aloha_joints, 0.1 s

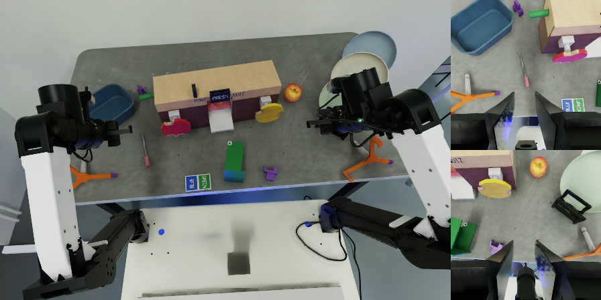R joints 22 58 83 -83 7 15, 206 -247 276, 51 8 -86, 9 -100 -4, 25. L joints 9 56 82 -84 5 4, 197 317 275, 51 0 -86, 5 -100 3, 26. Camera -150 31 819, 47 -1 -88, -5 -100 -1
[0.150, 0.981, 1.435, -1.466, 0.080, 0.065, 0.30, 0.385, 1.017, 1.449, -1.448, 0.122, 0.260, 0.28]

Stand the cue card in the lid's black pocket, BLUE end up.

[0.157, 1.024, 1.490, -1.545, 0.061, 0.092, 0.28, 0.403, 1.063, 1.509, -1.536, 0.140, 0.262, 0.27]
